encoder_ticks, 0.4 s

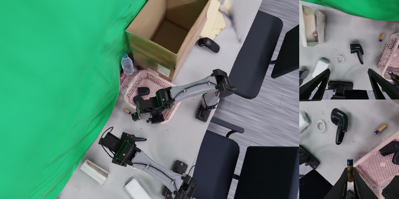R joints 39 93 79 -62 -9 0, 246 12 148, 7 28 -96, 65 -74 -17, 14. L joints -6 87 86 -77 1 -12, 301 204 198, 19 -2 -98, 11 -99 4, 92. Camera 171 189 1200, 12 -25 -96, -90 -44 0
2494,3103,2947,1343,1941,2047,14,1985,3038,3024,1173,2057,1910,92

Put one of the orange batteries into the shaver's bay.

2485,3069,2958,1293,1911,2007,0,1933,3149,3016,1203,2048,1799,92
